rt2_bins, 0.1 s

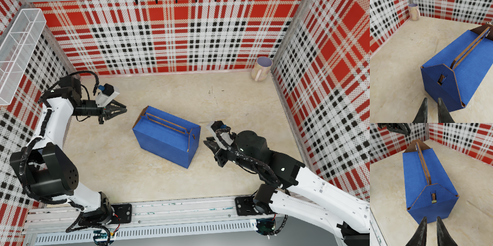R 183 -93 253, 61 65 -46, 72 -69 -2, 14. L 341 213 248, 25 -85 -47, -96 -28 1, 14. Camera -111 3 874, 51 -3 -86, -6 -100 0

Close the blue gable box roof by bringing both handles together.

0 129 123 136 128 127 127 106 134 133 134 127 128 128 105
